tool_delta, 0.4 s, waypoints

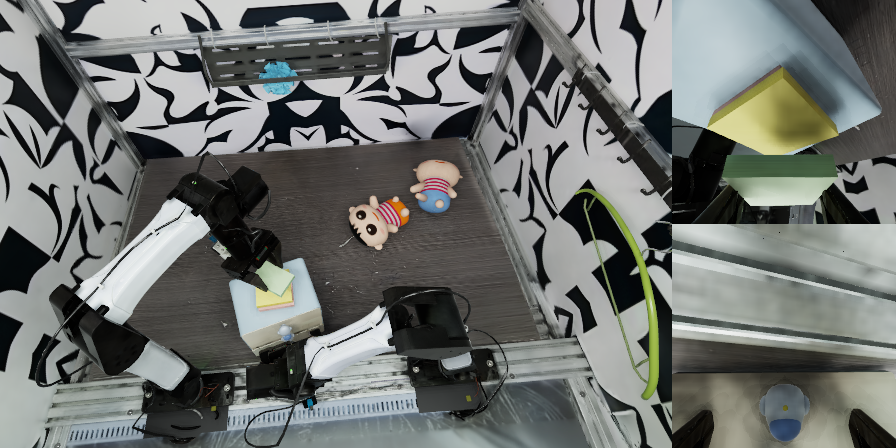R -124 867 235, -23 79 57, -93 -1 -36, 87. L -150 677 324, 37 91 -20, 49 0 87, 49. Camera 909, -2 83 55, 100 2 0

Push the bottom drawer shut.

R492502497499498500501 L498493497498500500486
